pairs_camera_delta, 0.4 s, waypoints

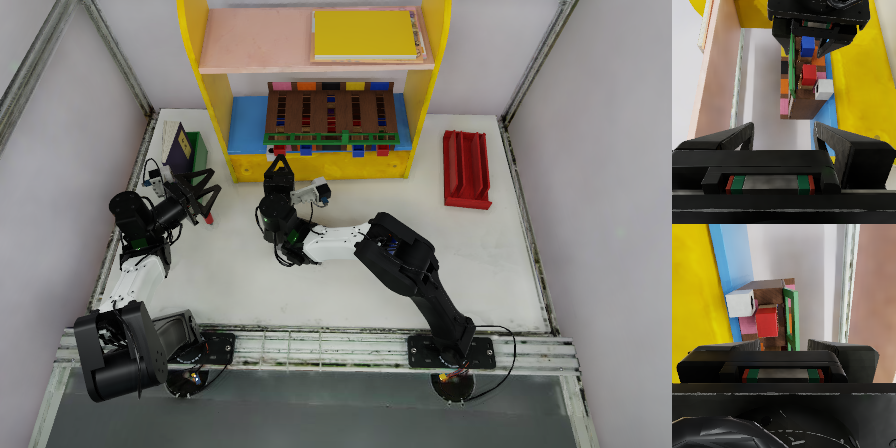R -130 -139 946, -1 -89 46, 8 -46 -88, 45. L -274 -93 881, 68 -63 39, -1 52 85, 55. Camera 969, 1 -49 -87

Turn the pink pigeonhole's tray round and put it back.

R: position x=-1 y=+1 z=+22 rotation rx=-1.6 ry=+3.1 rz=-1.8 grip=+1 | L: position x=-9 y=+3 z=-12 rotation rx=+1.8 ry=+1.2 rz=+2.8 grip=+1
